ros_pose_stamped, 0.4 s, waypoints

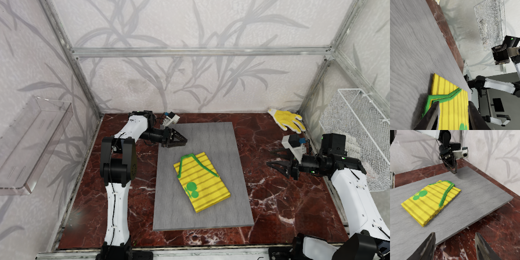R 265 -216 263, 43 83 -35, 88 -47 -2, 49. L 418 96 170, -13 -97 -23, -38 -16 91, 34. Camera -145 65 897, 65 -2 -76, -2 -100 0
right_pose: {position: {x: 0.2648, y: -0.2156, z: 0.2634}, orientation: {x: -0.707, y: -0.420, z: -0.484, w: 0.300}}
right_gripper: {position: 0.0493}
left_pose: {position: {x: 0.4184, y: 0.0961, z: 0.1703}, orientation: {x: 0.759, y: -0.191, z: 0.073, w: 0.618}}
left_gripper: {position: 0.0338}

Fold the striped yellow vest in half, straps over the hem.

right_pose: {position: {x: 0.2647, y: -0.2155, z: 0.2635}, orientation: {x: -0.706, y: -0.420, z: -0.484, w: 0.300}}
right_gripper: {position: 0.0496}
left_pose: {position: {x: 0.4212, y: 0.1025, z: 0.2135}, orientation: {x: 0.797, y: -0.275, z: 0.149, w: 0.516}}
left_gripper: {position: 0.0498}
